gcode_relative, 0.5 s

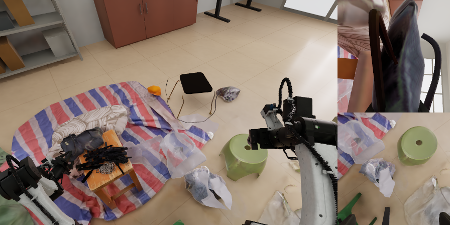R 272 -360 708, 48 -2 -88, -1 -100 2, 94. L 391 514 423, 97 -23 -12, 12 -1 99, 35. Camera -70 -19 1240, 68 0 -74, -1 -100 -2

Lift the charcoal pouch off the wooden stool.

T1 G91 G1 X9.9 Y11.6 Z-8.6 A5.2 B-0.2 C0.0 S94.0
T2 G91 G1 X-0.1 Y0.1 Z27.9 A-0.2 B-0.1 C-0.1 S0.0
